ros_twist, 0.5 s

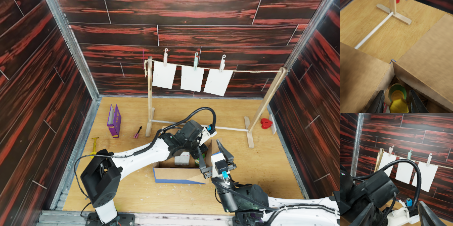R 186 -69 359, 91 33 27, 28 -94 21, 65. L 289 -87 174, 35 -63 -70, -87 -50 1, 37. Camera -101 53 893, 63 2 -78, 3 -100 0

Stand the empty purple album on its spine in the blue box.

right_twist: {linear: {x: 0.000, y: 0.000, z: 0.000}, angular: {x: 0.00, y: 0.00, z: 0.00}}
right_gripper: {position: 0.066}
left_twist: {linear: {x: 0.000, y: 0.000, z: 0.001}, angular: {x: -0.01, y: 0.01, z: -0.01}}
left_gripper: {position: 0.038}
